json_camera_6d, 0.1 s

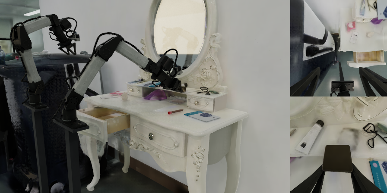R 185 -40 1333, 63 45 63, 63 18 -75, 57. L -500 -294 1558, 37 78 51, 70 13 -71, 91. Camera 346, 0 -98 -21
{"right": {"position": [0.185, -0.040, 1.333], "rotation": [0.456, -0.874, 0.170, 0.631, 0.183, -0.754], "gripper": 0.057}, "left": {"position": [-0.500, -0.294, 1.558], "rotation": [0.616, -0.616, 0.491, 0.695, 0.132, -0.707], "gripper": 0.091}}

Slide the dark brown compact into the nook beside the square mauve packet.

{"right": {"position": [0.139, -0.063, 1.315], "rotation": [0.371, -0.916, 0.155, 0.676, 0.152, -0.721], "gripper": 0.046}, "left": {"position": [-0.500, -0.294, 1.558], "rotation": [0.616, -0.616, 0.491, 0.695, 0.131, -0.707], "gripper": 0.092}}
